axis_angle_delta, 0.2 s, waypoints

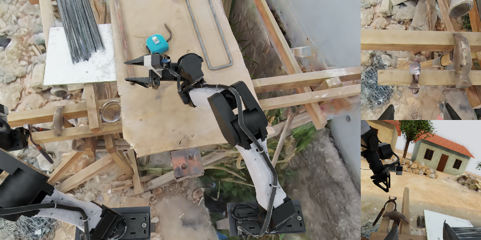R 427 167 199, -4 98 18, 95 -2 30, 44. L 294 551 61, 58 6 -81, 13 -99 1, 50. Camera -22 23 872, 39 0 -92, -4 -100 -1

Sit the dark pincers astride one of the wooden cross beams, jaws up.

right position: 0.0 0.0 0.0; gripper: 4.5
left position: 0.1 0.3 0.8; rotation: 0.41 -0.91 0.01 1.3; gripper: 5.0
